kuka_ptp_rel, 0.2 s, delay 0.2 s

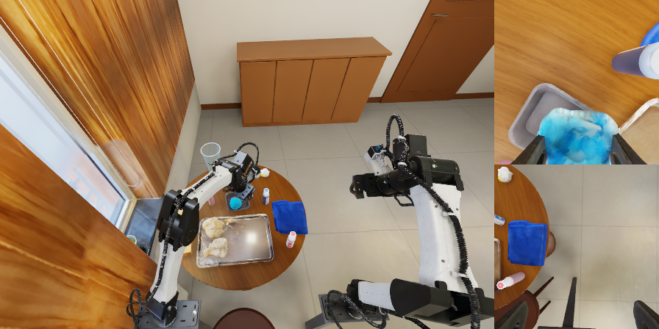R joints -12 77 97 -84 -7 -12, 272 -351 311, 46 2 -89, 3 -100 -1, 94. L joints -31 128 109 -55 5 14, 421 39 84, 19 -23 -95, -72 -70 2, 54. Camera -100 26 871, 66 0 -75, -3 -100 -3

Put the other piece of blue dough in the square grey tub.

L: PTP_REL {A1 0.44, A2 2.56, A3 2.41, A4 -0.15, A5 -0.50, A6 -2.11}
L: GRIP(51.8)
